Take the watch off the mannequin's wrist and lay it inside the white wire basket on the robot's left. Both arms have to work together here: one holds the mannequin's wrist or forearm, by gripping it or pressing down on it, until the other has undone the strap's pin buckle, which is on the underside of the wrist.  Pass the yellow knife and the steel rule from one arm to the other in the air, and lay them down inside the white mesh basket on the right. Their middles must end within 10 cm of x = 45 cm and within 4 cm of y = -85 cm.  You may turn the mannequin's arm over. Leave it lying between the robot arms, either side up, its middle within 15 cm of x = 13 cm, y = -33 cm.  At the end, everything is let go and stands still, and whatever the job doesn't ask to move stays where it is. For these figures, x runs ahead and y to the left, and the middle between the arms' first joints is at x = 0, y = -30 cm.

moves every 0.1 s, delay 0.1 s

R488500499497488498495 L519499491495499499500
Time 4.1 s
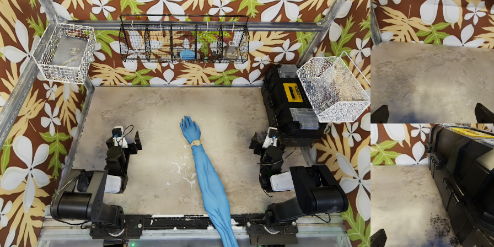C557 R593710368526520594597491475093 L436705371496520598599492506093

R476500499494476496495 L539498482490498498500
R465499497492466495492 L552495474487496497500
R457501496490460494494 L547496472485491497500
R451507495487457493492 L539505473481486498500
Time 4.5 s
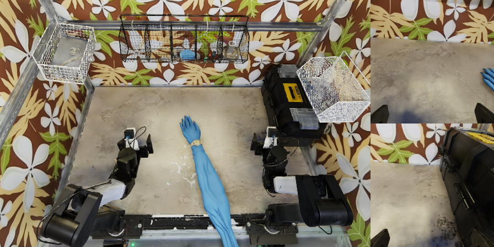C557 R589708368509522597599488493085 L453702366504525597599490499093

R449508496486455493495 L535510471478484500500
R449505496487454494492 L533509469479484501500
R449504493488454494494 L532506468480484501500
R450504490488454494492 L532508467481484502500
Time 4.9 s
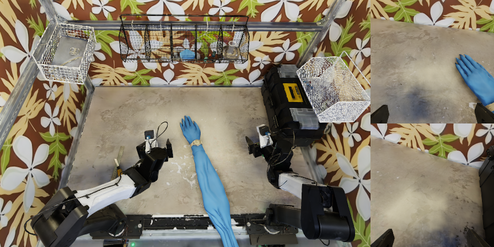C557 R577708368474534590593483533075 L473701358502542591599486504093

R450505487487454494495 L531507467481485503500
R452507486486454495492 L532505467482485502500
R454508483486455495494 L531502467483486502500
R454508480486455496492 L533501467484487502500
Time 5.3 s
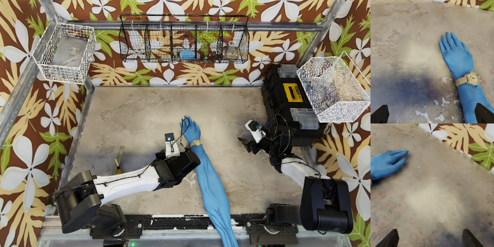C557 R566707369443545569570482569066 L492702349498559581598486513093

R453507476486454496495 L533501467485488503500
R453505475485454496492 L535509471485490505500
R455504473485455496494 L536517475486491507500
R457503470484456497492 L534530484489493512500
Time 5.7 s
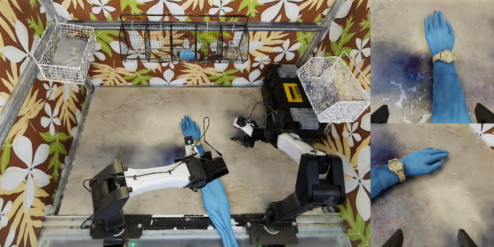C557 R554708370426557535533486593056 L510702341494570571597486522093

R459502467483456497495 L531539491491494515500
R472501468485468499500 L514529495494496513500
R485498469488481501500 L499514496497497509500
R496497470490491503500 L489498496499498506500
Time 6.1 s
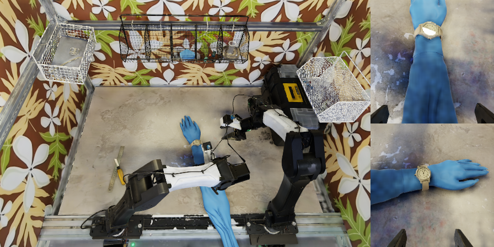C557 R543710369423564501496493600050 L523714339485575565596497527093

R497495479492495503500 L491492497500499504500
R497495485493497504500 L493492498500499504500
R496494488494498504500 L493492498500499503500
R497495491495499503500 L495493499
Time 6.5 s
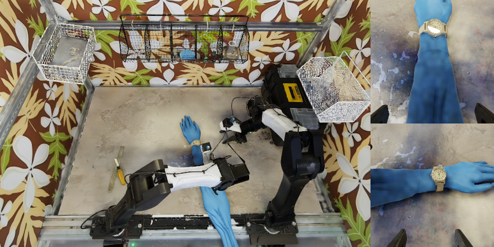C557 R543710365423564494490497599050 L522715339482575564596499528093

R497496495496500502500 L496496499
R499497498 L498496499
R499498501 L499497500
L500497501
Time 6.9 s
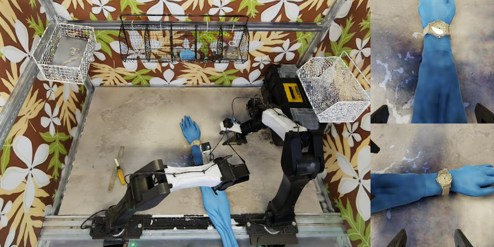C557 R542709363422562491489501599050 L520714338480575563596502529093

L500498501
L500498501
R501502501 L500498501
L500498501
L500498501
L500498501
L500498501
L500498501
L500498501
hold
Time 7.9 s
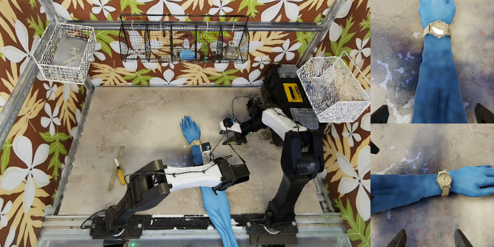C557 R542708363421561491490501599050 L520713338480575563596501528093

hold
hold
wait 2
L503515505500501501500
L505527509
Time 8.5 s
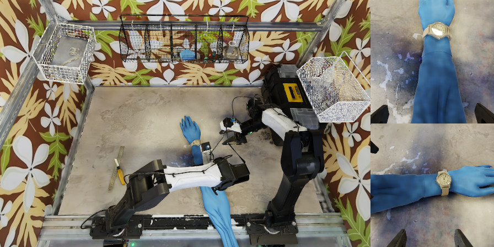C557 R542708363421561491490501599050 L521713338481574564596501528093

L504528508
L502534508499502502500
L500538509499501504500
L499540509499501505500
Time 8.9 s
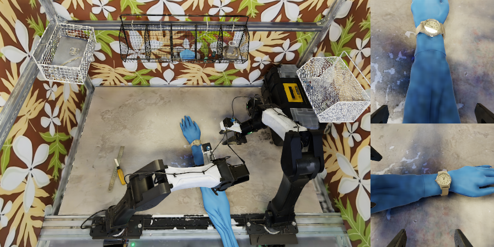C557 R542708363421561491490501599050 L522716339484574565596497527093

L499534508499501504500
L498531506499501504500
L497528505499500504500
L497528505498500504500
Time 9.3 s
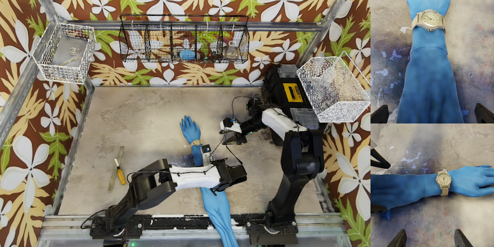C557 R542708363421561491490501599050 L523722341485574565596497526093

L495529505498500505500
L494529504498500506500
L494529504498500505500
L494529504498500505500
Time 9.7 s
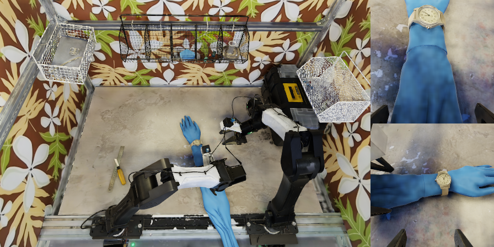C557 R542708363421561491490501599050 L523724342485574566596496526093

L494526503498500505500
L495523503498500505500
L494520502498500506500
L494520502498500506500
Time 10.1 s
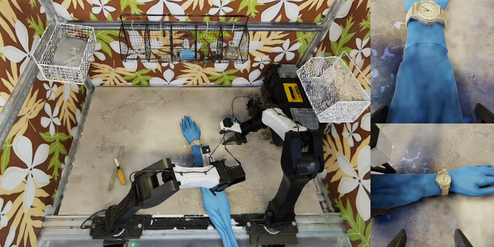C557 R542709363422561491490501599050 L523727342485574566596496526093

L493520502498500506500
L493519502498500506500
L494516501498500505460
L496509501499500503460
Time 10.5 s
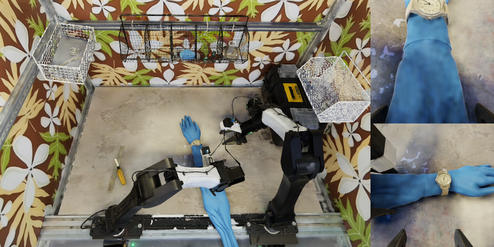C557 R542709363422562491490501599050 L522730342483574565596499526088

L499504500499500501460
L499504500499500501460
L499504500499500501460
L499504500
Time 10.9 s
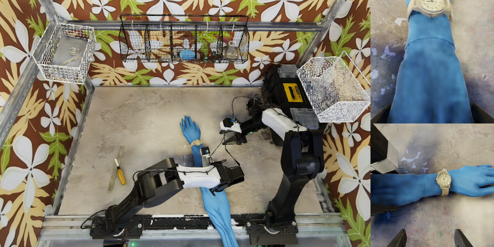C557 R542709363422562491490501599050 L522731342482574565596500526084

L499504500
L499504500
L499504500
L499504500
L500504500
L500504500
L500504500
L499504500
L499504500
L500504500
L500504500
L500504500
R494488499501500494500 L499494500
R488477498502500488500 L499485500
R483466498502500483500 L498477497499502500490
R482457495503500480500 L496468494500503500490
R484457493503502477500 L493460488500507499490
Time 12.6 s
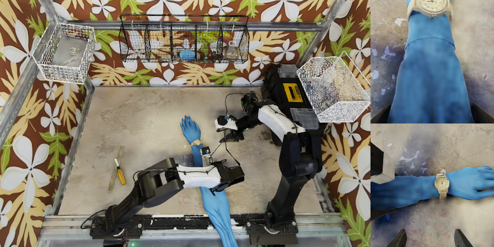C557 R538704364429570491488500599050 L522730342482574565597502526084

R486461491502503475500 L490452482500509499490
R486473489500504474500 L489445478500511497490
R486482489500504473500 L495438478502512494490
R495496491498505479500 L502444485504510492490
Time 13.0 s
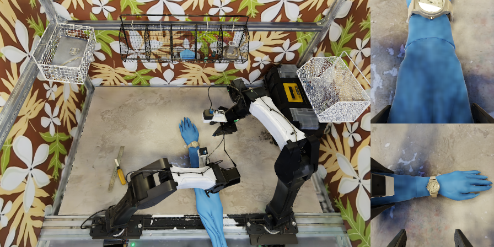C557 R529690364445583496486496599050 L516728338482577562598509518084

R496509493497505479500 L506451493506506492490
R496513494497505480500 L507459499507503492490
R492509497500504482500 L506464501507501493490
R490506496501502484500 L506464501507501493490
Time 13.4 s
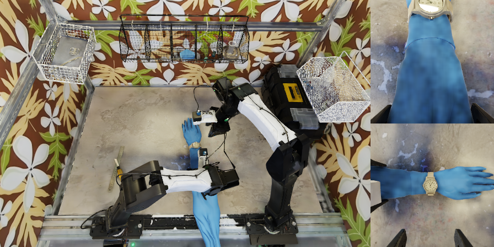C557 R526690362460591496488499599050 L516723335486578561599508512084

R494504497501502487500 L506464501507501493490
R497504499501503489500 L506465502507501493490
R498505499501502490500 L505467503507500493490
R497504498501502490500 L504474505506499494490
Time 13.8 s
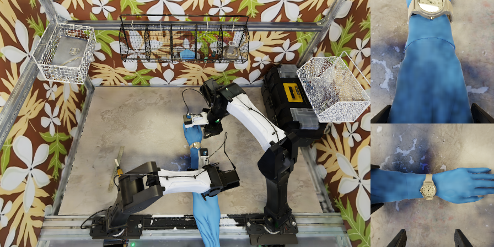C557 R521692362473596497488500599050 L517720334489578562599506511084

R495503498501501491500 L502483506505499496490
R495503498501501492500 L502492505503499498490
R499502498501501494500 L503497503
R501501498501501496500 L503499502
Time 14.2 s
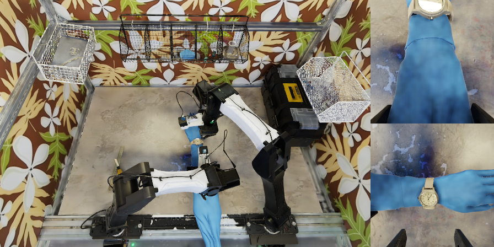C557 R519693361480598498489500599050 L517715335491575565599502511084

R502500499 L502500502
L501501501
L501502501
L501502500
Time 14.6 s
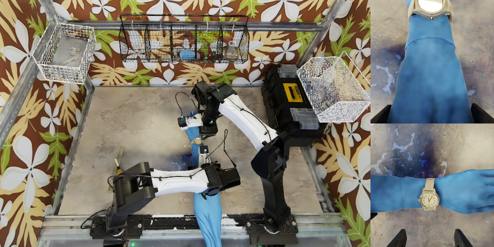C557 R519693361482598498490500599050 L518714335492575566599502511084

L500502500
hold
L500502500
L500502500
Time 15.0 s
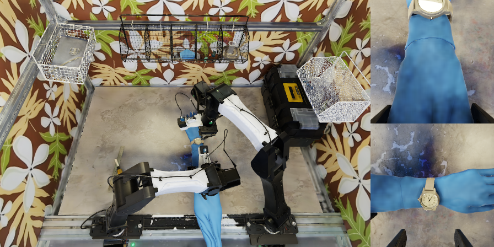C557 R519693361482598499490499599050 L518714335492575566599501511084

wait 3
R498508499500500497500
R494517498500500493500
R492525498500500491500
R492531499500500490500
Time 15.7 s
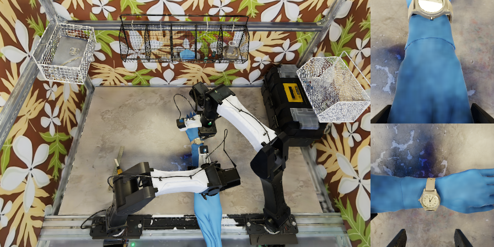C557 R518694360485599499489499599050 L518714335492575566599501511084

R495528502500501492500
R499524504501501494500
R500520505501501497500
R500519504
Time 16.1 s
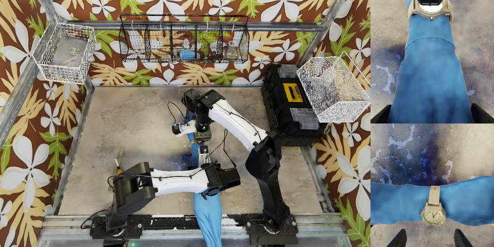C557 R516701359493600499489500599050 L518714335492575566599501511084

R499515504
R498513504
R498513504
R498514503
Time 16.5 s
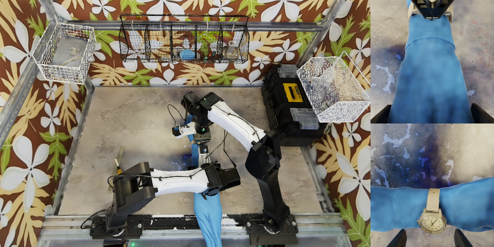C557 R517704360494600499489500599050 L518714335492575566599501511084

R498514503
R498510503
R499508502
R499506502
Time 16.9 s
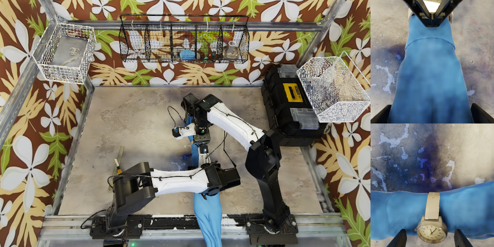C557 R516707360494600499489500599050 L518714335492575566599501511084

R499505501
R499505501
R500504501500500499495
R500504501500500499495
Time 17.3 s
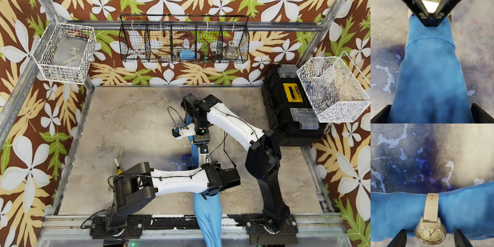C557 R516707360494600499489500599050 L518714335491575566599502511084

R500503501500500499493
R500503500500500499493
R500503500500500499493
R500503500499500500493
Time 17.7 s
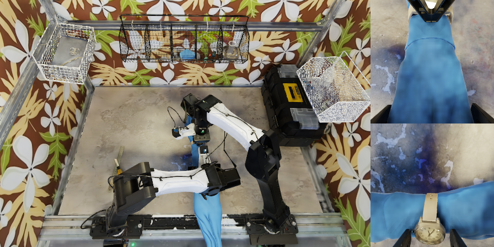C557 R516707360494600500489499599040 L518714335491575566599502511084

R500503500499500500493
R500502500499500500493
R500501500500500500493
R500500500500500500493
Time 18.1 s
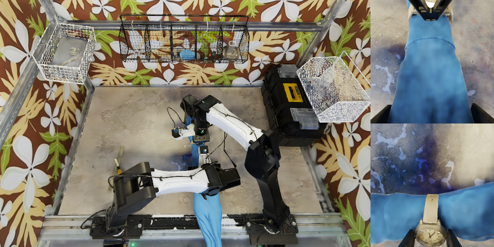C557 R516708360495600500489500599033 L518714335491575566599502511084

R500500500500500500495
R500500500500500500506
hold
hold
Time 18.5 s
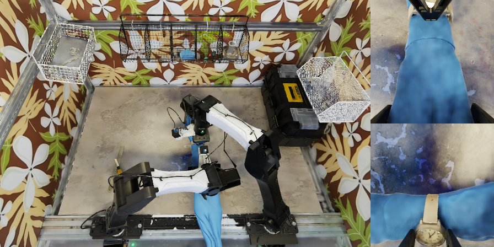C557 R516708360495600500489500599032 L518714335491575566599502511084

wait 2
R501498501500500501500
R501496501499500502500 L500500500501500498490
R501496501498500505500 L500500500501500495490
R501496500498500508500 L500500500501500493490
R503496500497500512500 L499499500501500489490
R504492501498500516500 L499495499502500486490
R504484503500500521500 L500489500503500481490
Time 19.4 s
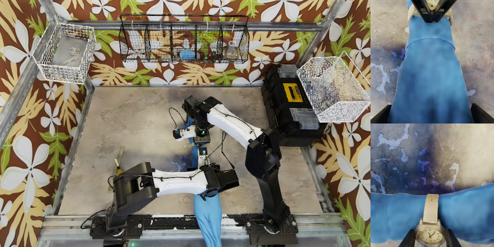C557 R517711359492600496490503599032 L518717335494575566599499511084

R503478504501500524500 L503486501503499478490
R501477505502499525500 L504486502503499476490
R500479505503498526500 L505489503503499475490
R500481505503498526500 L505492503502499474490
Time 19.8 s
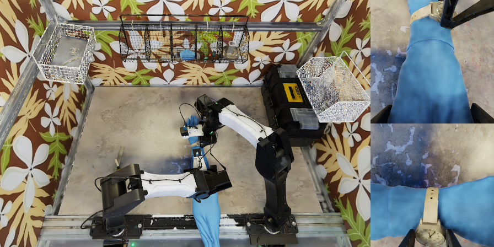C557 R520712359472596491492507599032 L517716334506573568598482510083

R501482505503498526500 L506492503502499474490
R501481506503499526500 L508491503502499473490
R501480506504499527500 L508490503502499473490
R501480506504499527500 L508490503501499472490
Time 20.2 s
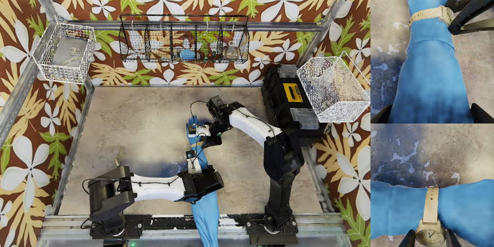C557 R521714359452587488491508599032 L517716334520569570593464509083

R501480506505499527500 L507489504501498472490
R500480507505499526500 L507488504501498471490
R500481507505500526500 L507488504502498471490
R499481507505500526500 L507487504502498471490
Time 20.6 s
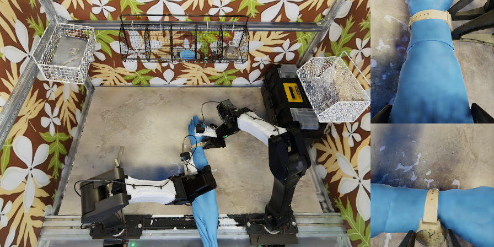C557 R522716359434574487491510599032 L517717334532562571584447509083

R499481507506500527500 L508486505502498470490
R498480507506500527500 L508484505502499469490
R497480508506500528500 L508483505502499468490
R496480508505500528500 L508481505503499468490
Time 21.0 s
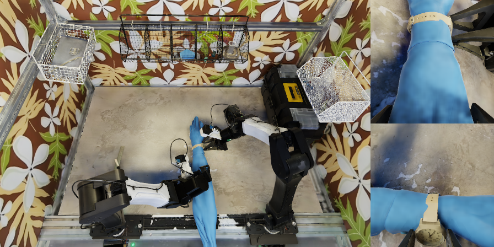C557 R523718358421559487491509599032 L517718334542554573573432509083

R496482507504500528500 L509481504503499468490
R496486506502500528500 L509481504503500468490
R496489506501500528500 L510482504503501468490
R495491506501500527500 L510481503503501469490
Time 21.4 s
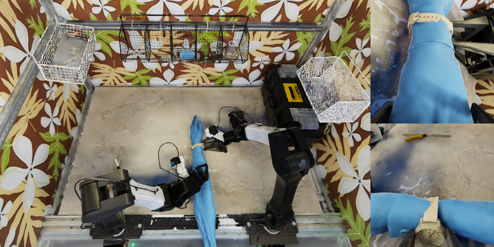C557 R522719358409541489491507599032 L517718334550544575558419509083

R495489506502500526500 L511477502504502468490
R496487506503499523500 L512474502504502470490
R496486507505498520500 L513471501504503471490
R497485508506498516500 L513471500504504475490
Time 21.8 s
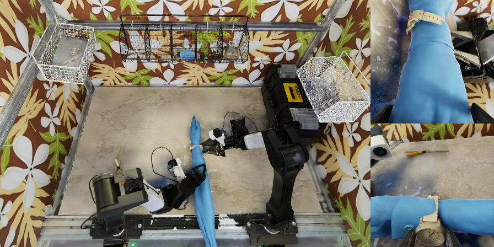C557 R520723358403522490492509599032 L516720335553536577545411510083

R498487507506498512500 L512471498504505478490
R498488505505498509500 L512471497504505480490
R499490504505498506500 L512472497504506482490
R499491502505498505500 L513473496503506484490
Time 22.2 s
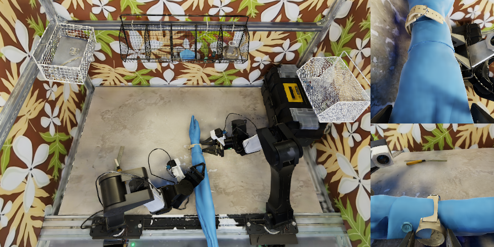C557 R519723359401513491492507599032 L516719336554531578539408510083

R500492501504499503500 L513474496503507485490
R500493501503499503500 L513475495503507486490
R501494501503499502500 L513475496503507486490
R501494502503499502516 L513476496503506487490
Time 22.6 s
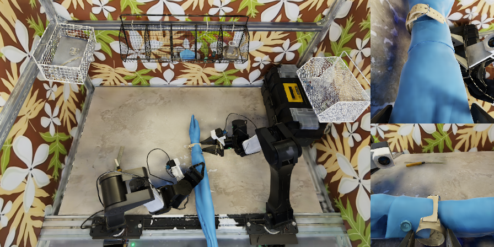C557 R519722359401511491492506599032 L516718336555529578536407510083

R501494502503499502516 L513477497503505488490
R500495501503499502510 L511478498503503489490
R500498504 L511481497503504491490
R500499504 L510483496503504492490
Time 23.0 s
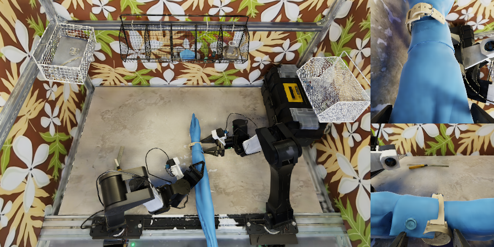C557 R519721359401509488489504599047 L516716337557527578532406509083

R500501504 L509485496502503493490
R511501505 L509487496502503494490
R522500506499502498500 L508488497502503495490
R530497506499502497500 L508489497502503495490
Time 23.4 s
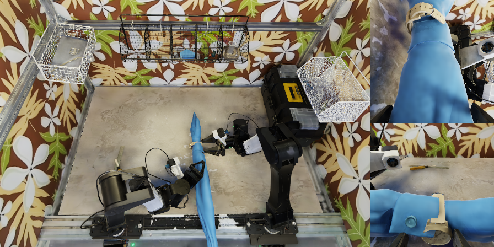C557 R520721358401508487488504599047 L517715337558524578529405508083

R536491508501502496500 L505493498502501498490
R529482502503500494500
R520477493502498492500 L492507507499495506490
R513474486501497490500 L488511510498493511490
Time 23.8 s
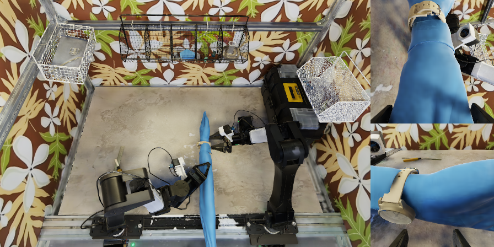C557 R529722365401515492493503600047 L523710333567517572522402503083

R509471485500497489500 L488511510498493514490
R506472486500498489500 L489508508498494517490
R504473490500498489500 L489506508499495518490
R503473492500499489500 L489507508498495522490
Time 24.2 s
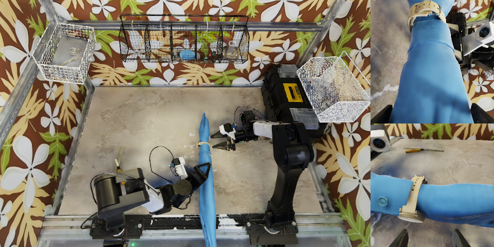C557 R532718363404526491491501600047 L522711333565523572529404505083

R502472494501499490500 L488510507498495525490
R501472494501499490500 L487513507497495528490
R499473493501498490500 L484515506497494530490
R498473493501498489500 L482516506497494531490
